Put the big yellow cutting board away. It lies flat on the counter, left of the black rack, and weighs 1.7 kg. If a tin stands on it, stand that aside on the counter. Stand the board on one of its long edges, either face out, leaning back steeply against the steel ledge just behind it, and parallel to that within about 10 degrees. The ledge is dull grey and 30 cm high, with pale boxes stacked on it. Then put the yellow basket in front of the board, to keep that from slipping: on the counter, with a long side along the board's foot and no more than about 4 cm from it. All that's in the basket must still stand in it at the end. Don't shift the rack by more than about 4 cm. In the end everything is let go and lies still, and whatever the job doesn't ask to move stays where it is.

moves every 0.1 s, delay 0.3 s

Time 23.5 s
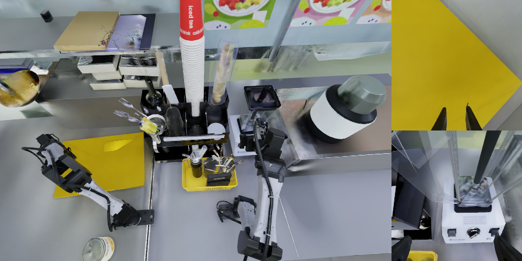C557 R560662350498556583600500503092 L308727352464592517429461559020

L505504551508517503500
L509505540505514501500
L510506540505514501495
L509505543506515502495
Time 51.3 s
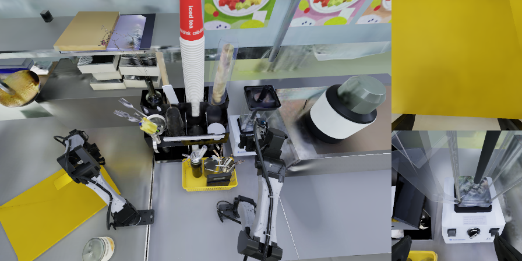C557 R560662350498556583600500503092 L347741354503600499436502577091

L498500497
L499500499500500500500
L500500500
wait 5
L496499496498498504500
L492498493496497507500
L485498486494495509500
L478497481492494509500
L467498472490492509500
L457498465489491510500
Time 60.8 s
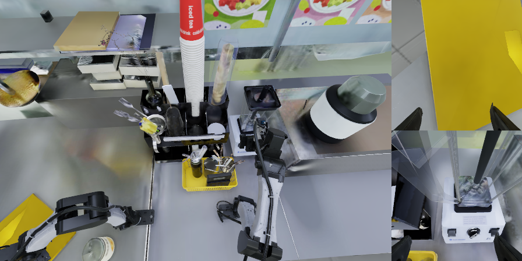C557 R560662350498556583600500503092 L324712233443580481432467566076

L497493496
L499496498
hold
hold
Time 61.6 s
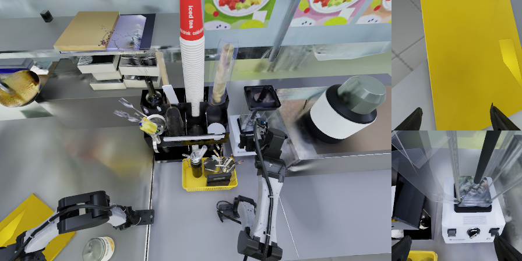C557 R560662350498556583600500503092 L323708231440577478433467566076

L483515477519493512500
L482524480524495512500
L483523482525496514494
L483520481526497516494
L487518481527498516494
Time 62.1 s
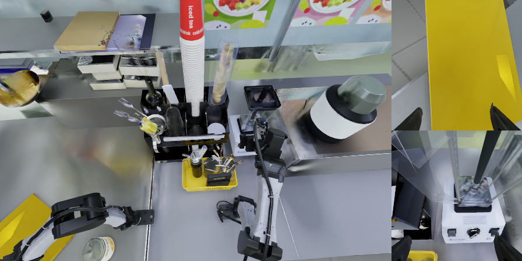C557 R560662350498556583600500503092 L319708223435572478432455558076

L490519480527498516500
L494518480527499517500
L497518480527500517500
L500520480527502518495
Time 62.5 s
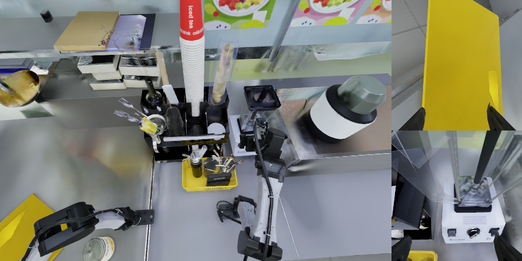C557 R560662350498556583600500503092 L315713211425564486437434541068

L502521481527503519495
L501529485525505520495
L500534489524506520500
L500530502521507513500
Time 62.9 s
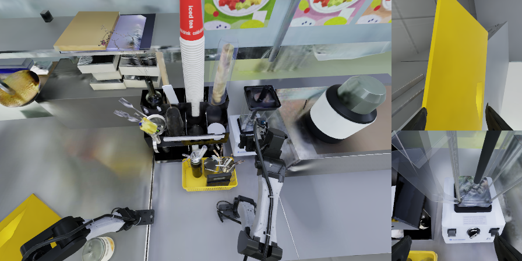C557 R560662350498556583600500503092 L315716198414551493449417523064

L497532512519508509500
L492527514512509510500
L493532514511508509500
L497530515512507504500
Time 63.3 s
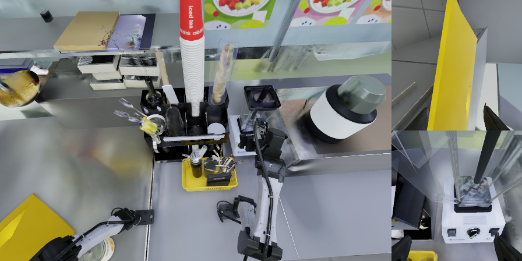C557 R560662350498556583600500503092 L315724191406533501468406510060

L499526516511506502495
L498521515508506503495
L498523515507506503500
L499526516508506502500
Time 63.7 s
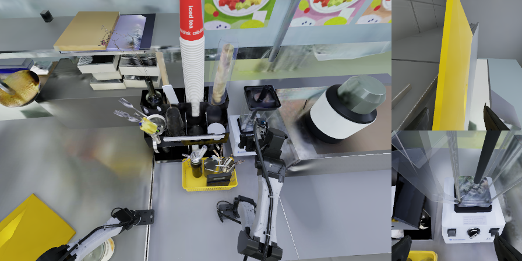C557 R560662350498556583600500503092 L313729191403525505475403507059

L499524516508506502500
L499522516507506502500
L498522517507506501500
L498522517507506501500
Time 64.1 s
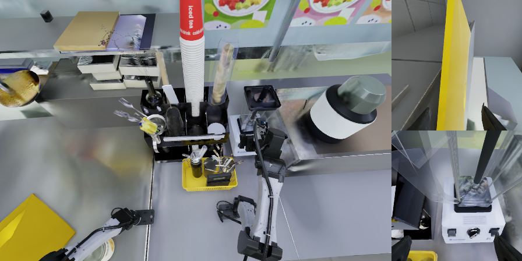C557 R560662350498556583600500503092 L312732192402520507480402507056

L499519516506505500500
L499516514506505499500
L500514514506505499500
L500514514505505499500
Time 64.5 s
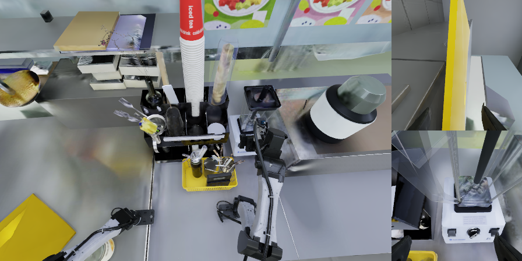C557 R560662350498556583600500503092 L312734193402518508483402506056

L500514514505505499500
L500514514505505499500
L500512511505504499500
L499507508503503500500
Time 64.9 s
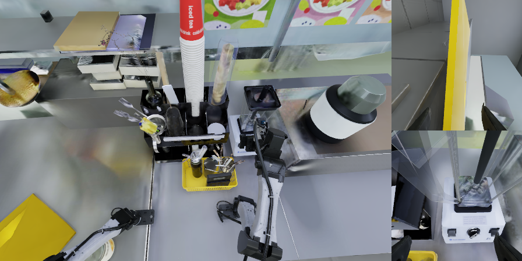C557 R560662350498556583600500503092 L312735193402517509483402506056

L499503506
L499501504
L499500502
hold
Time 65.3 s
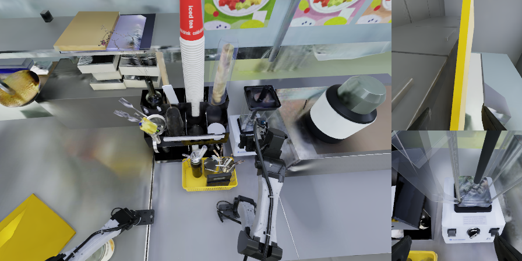C557 R560662350498556583600500503092 L312738195402518513483402502056

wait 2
L490502501500499500494
L480502502500499500494
L472503501500499501490
L470502498500497501493
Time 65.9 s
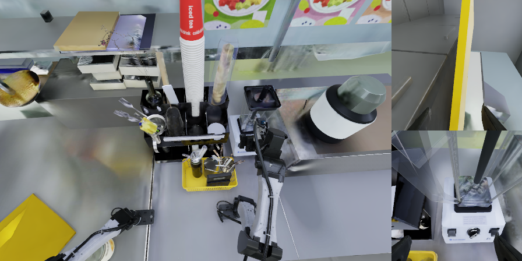C557 R560662350498556583600500503092 L312738196402517514483401502053

L471502495500496501490
L472502494501496500493
L471502494500496501490
L471502494500495501494
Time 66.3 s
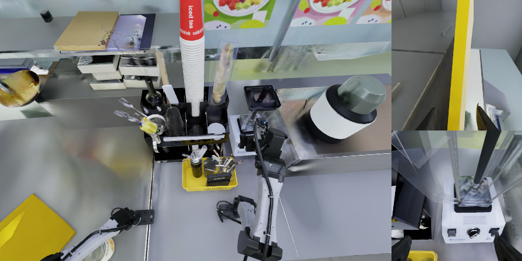C557 R560662350498556583600500503092 L302739200403515517485401502040

L480503494501495500490
L490501493501495500493
L497499490500495500500
L499499490499496500500
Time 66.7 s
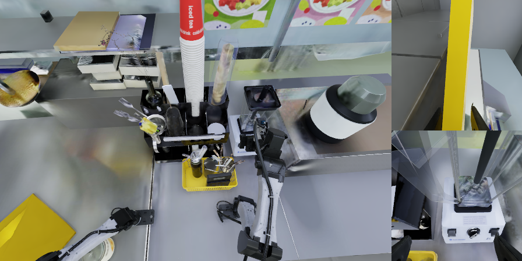C557 R560662350498556583600500503092 L294740201403514517486401502029

L499499491499496500500
L499499491499497500500
L500499493499497500490
L500499495499498500490
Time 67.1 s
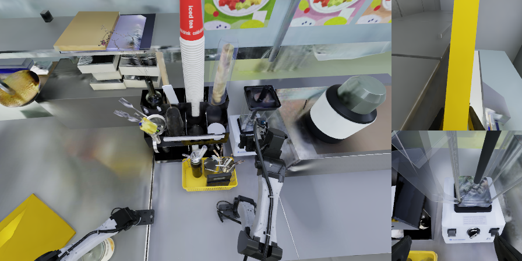C557 R560662350498556583600500503092 L292740201402514516486401501024

L500499496500499500493
L500499497502499499494
L500499498503499499494
L500499499503499499494
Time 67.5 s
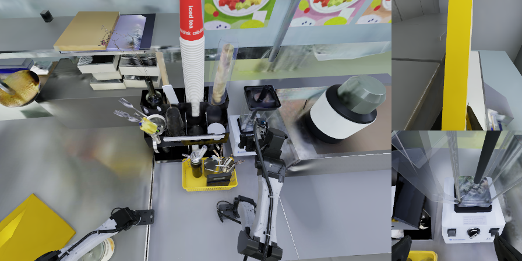C557 R560662350498556583600500503092 L292740200402514515487401504021

L500490499500499501480
L499480499497499503490
L499475499497499503490
L499471499499499502482
L499468498500498501483
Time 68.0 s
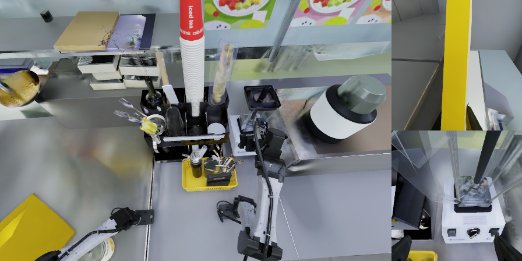C557 R560662350498556583600500503092 L292739200402513515488401506020

L500469498501497500485
L500471498501496500487
L500473498500496500488
L500470498500496500488
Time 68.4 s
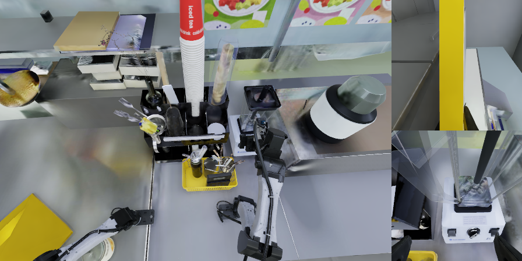C557 R560662350498556583600500503092 L291734200402511517490401508014

L500467499500496501488
L499462500499496500490
L499458500499496499490
L497450501497496497490
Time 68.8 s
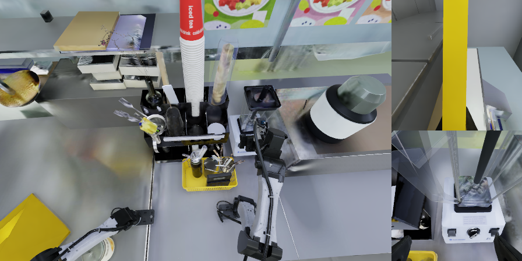C557 R560662350498556583600500503092 L291730201402513517488401508013

L497448502496496495490
L495444503495496495490
L495444503494497495490
L493444503494498494490
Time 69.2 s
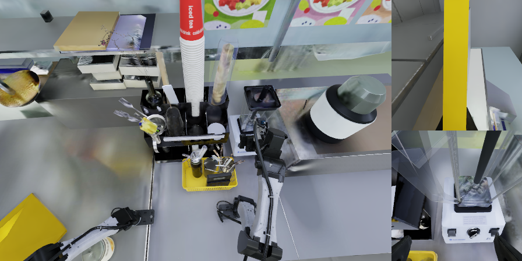C557 R560662350498556583600500503092 L290725202403519516483402512013

L492443505493498494490
L490443507493498494490
L490444507492497494490
L490444507492497493490
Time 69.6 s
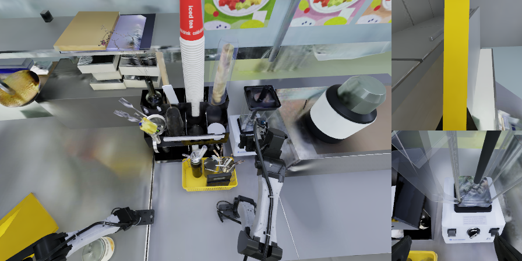C557 R560662350498556583600500503092 L288714204406532514471406519013

L489445508492497493490
L488446510491497493490
L487447510491497494490
L488450511490498493490
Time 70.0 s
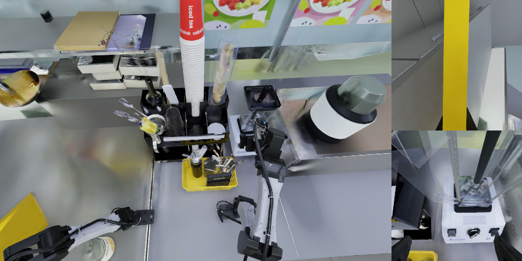C557 R560662350498556583600500503092 L284704207411544511460412526013

L488454510490498492490
L488461506490499493490
L488468503490500494490
L492477501492500498490
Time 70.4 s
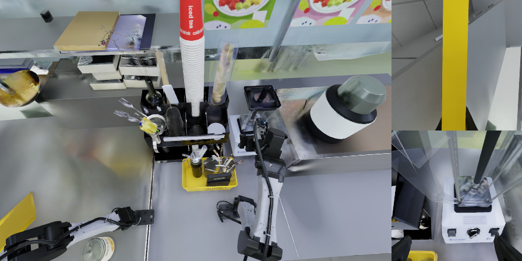C557 R560662350498556583600500503092 L280693211418557506447422533013

L496483498494501501490
L499488498495501502490
L499488498496501502490
L500488498496501502490
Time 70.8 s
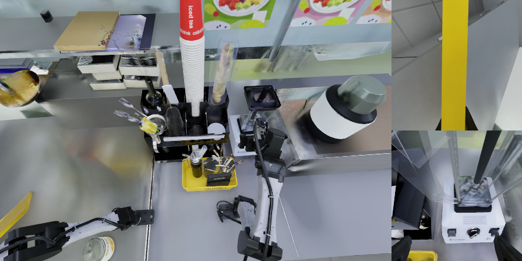C557 R560662350498556583600500503092 L277687214424565502440428536013

L500488498496501502490
L500488498496501502490
L500489498496501502490
L499489498496501503490
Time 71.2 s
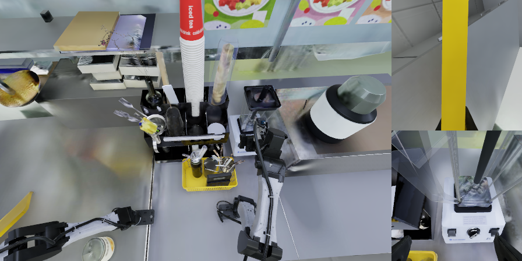C557 R560662350498556583600500503092 L277687214424565502440429536013

L499490498496501503490
L500490498496501502490
L500490498497501502490
L500490498497501502490
L500491498497501502490
L500491498497501502490
L500491498497501502490
L500491498497501502490
L500491498497501502490
L500492498497501502490
L500492498497501502490
L500492499497501502490
L500492499497501502490
L500492499497501502490
L500493499497501502490
L500493499
L500493499
L501494499
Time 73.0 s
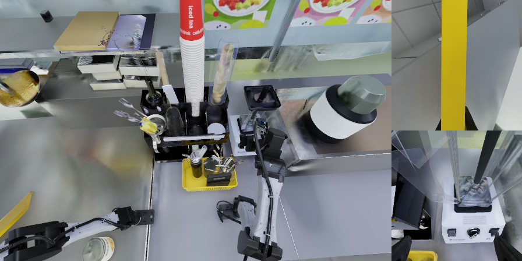C557 R560662350498556583600500503092 L277687214424565502440429537013

L501494499
L501495500
L501495500
L501496500
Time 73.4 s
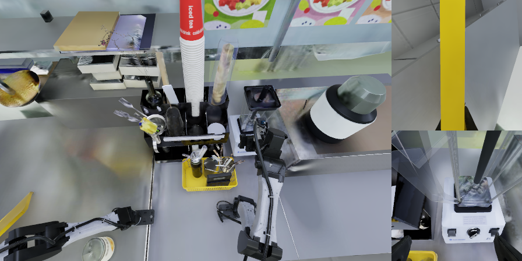C557 R560662350498556583600500503092 L276686214423564502441429539013

L501496500
L501497500
L501497500
L501498500
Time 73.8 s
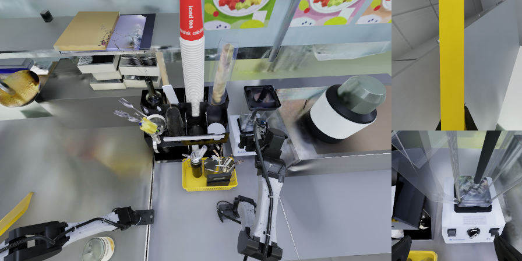C557 R560662350498556583600500503092 L276686214423564501442429540013

L501498500
L501498500
L501498500
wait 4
L499499507503504500490
L498499513506507500490
L497498525506509501490
L496497535506510501490
L494497550506512502490
L494496561507514503490
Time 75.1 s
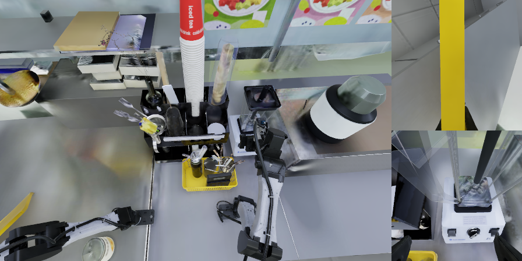C557 R560662350498556583600500503092 L277685214424565501441430540013

L491497564507515503490
L488497574507518502490
L487498581506520501490
L488498574506519501490
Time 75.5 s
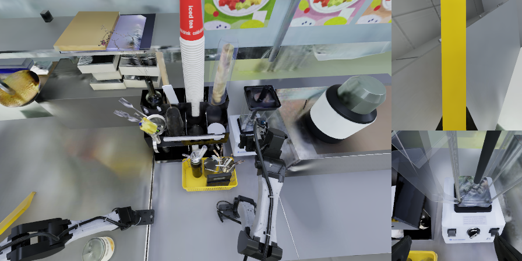C557 R560662350498556583600500503092 L280684216424565500440430539013

L491498575506519501490
L494498575506518500490
L496497565506516500490
L497497567506516500490
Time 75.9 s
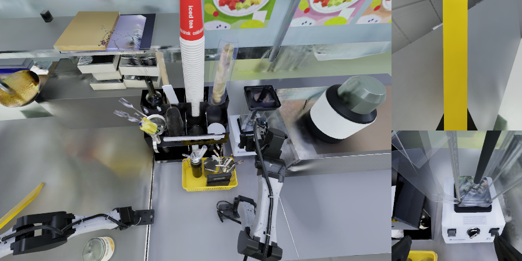C557 R560662350498556583600500503092 L280683230425565505443431544013

L499497570506516500490
L499498563506515500490
L500496566505516500490
L502497570505516499490
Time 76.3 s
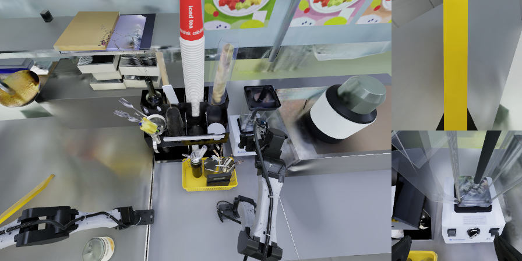C557 R560662350498556583600500503092 L281682243426567510445432549013

L503498562506515499490
L505499565506515499490
L507500568506516498490
L505501560507514498490
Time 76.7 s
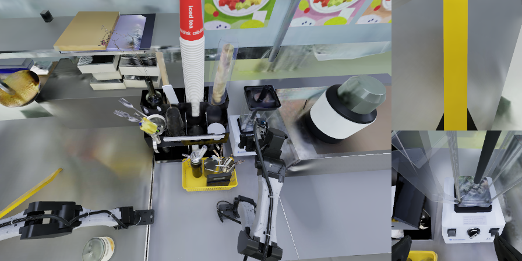C557 R560662350498556583600500503092 L283679254428568513448434554013

L507500563506515498490
L509501566506515498490
L508501558506513498490
L511501561506514497490
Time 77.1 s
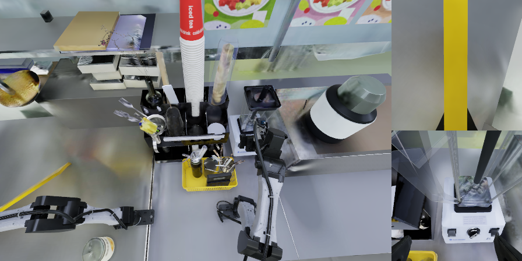C557 R560662350498556583600500503092 L286679264429569517451435558013

L514502564506515497490
L512503555507513497490
L514503558506514496490
L516503562506514496490
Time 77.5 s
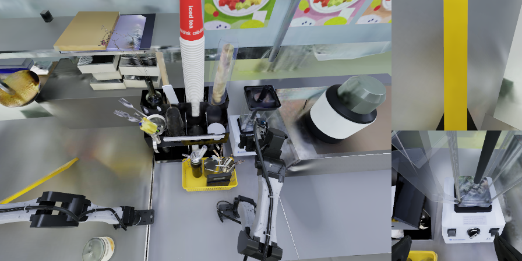C557 R560662350498556583600500503092 L289677274431569520455437563013

L513503553507512496490
L517504555507513496490
L521506556508514496490
L527507558508514496490
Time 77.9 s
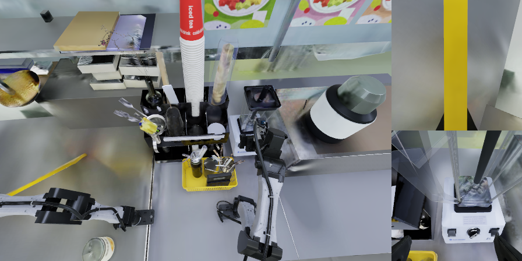C557 R560662350498556583600500503092 L294676283433571523458439567013

L529507561508516496490
L530507561508516496490
L530507560508516496490
L531507557508516496490
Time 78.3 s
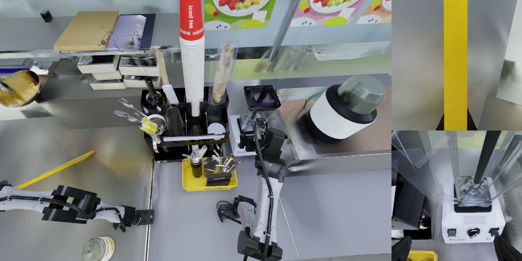C557 R560662350498556583600500503092 L301675292435571526462440570013

L531507554508516496490
L532507552508515496490
L532507550508515495490
L534508549508515495490
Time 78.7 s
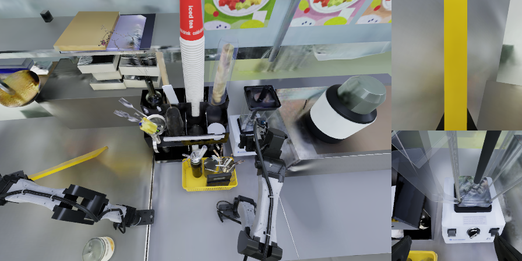C557 R560662350498556583600500503092 L311675302438571533470440574013

L534509548508515494490
L536509547507515493490
L536509546507515493490
L537510543507515492490
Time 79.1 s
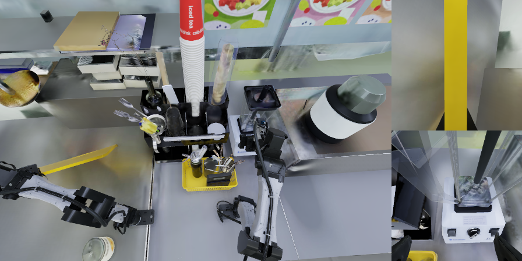C557 R560662350498556583600500503092 L321675310440570538477439576013

L538511541507515492490
L538512539507515491490
L538512539506515491490
L535512541505515491490
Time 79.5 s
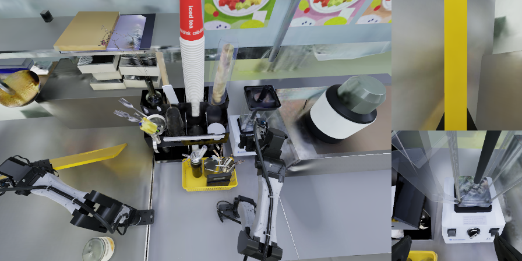C557 R560662350498556583600500503092 L332674317444570544486439578013

L533513543504514490490
L527514546502512490490
L522516545501510489490
L515516539501507490490
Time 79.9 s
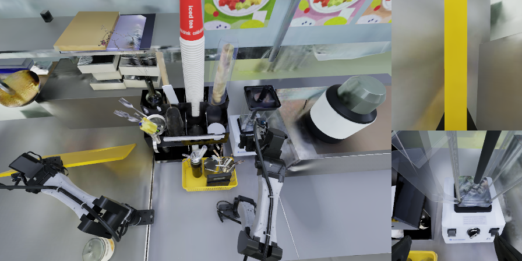C557 R560662350498556583600500503092 L342674322447570549494440579013

L509516535500505490490
L503516533499503491490
L500517533499503491490
L499517533498503491490
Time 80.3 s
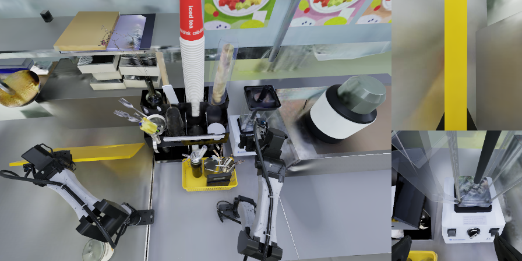C557 R560662350498556583600500503092 L348674329452571552498440580013

L497515530498503492490
L496514529498503493490
L496514529498502494490
L496515530497502494490
